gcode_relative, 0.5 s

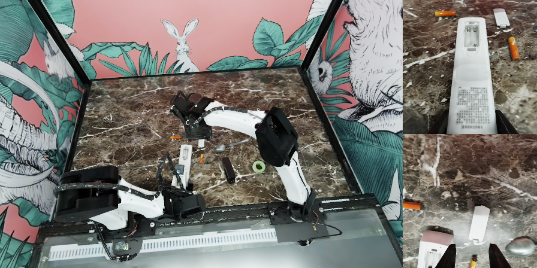R 321 27 67, 27 1 -96, 5 -100 1, 35. L 152 103 13, 79 -13 -59, -16 -99 -1, 48. Camera -155 38 853, 52 -3 -85, -8 -100 -2

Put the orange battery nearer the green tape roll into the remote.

T1 G91 G1 X8.3 Y21.1 Z-0.5 A0.5 B-0.9 C20.8 S35.7
T2 G91 G1 X0.0 Y0.0 Z0.0 A0.0 B0.0 C0.0 S4.7
